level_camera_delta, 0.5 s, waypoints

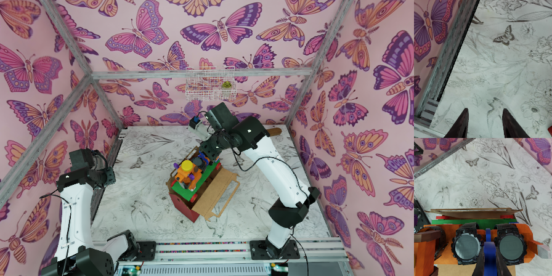R -21 536 386, -51 80 32, 57 3 82, 12. L -432 689 348, -17 87 46, 93 -1 35, 40. Camera 906, -1 77 63, 100 1 0

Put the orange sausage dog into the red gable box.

R496497503505500502488 L500500500500500500501
